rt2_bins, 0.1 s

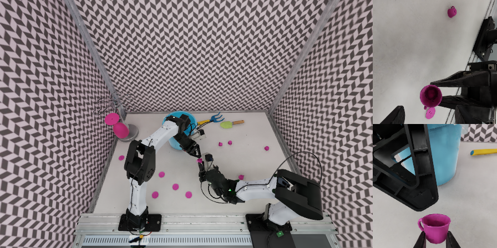R 257 2 117, 84 40 -36, 38 -92 -14, 22. L 293 26 153, -32 -60 -74, -66 -42 63, 52. Camera -102 65 887, 64 2 -77, 0 -100 -2

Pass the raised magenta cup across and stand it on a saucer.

0 128 128 128 128 128 128 213 128 128 128 128 128 128 111
